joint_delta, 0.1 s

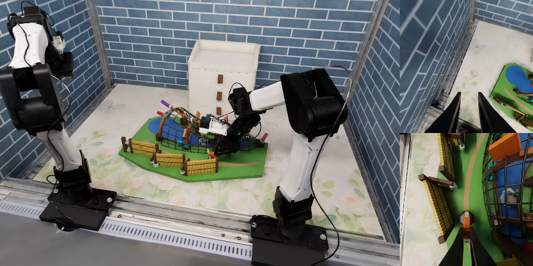R joints 31 92 53 -35 -27 -56, 234 -76 76, -3 52 -85, 100 1 -3, 11. L joints 31 71 82 -67 7 10, 262 445 290, 54 19 -82, 34 -94 1, 31. Camera -467 -153 704, 77 15 -62, 20 -98 0

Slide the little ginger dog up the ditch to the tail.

R477491493476504450489 L500500500500500500501
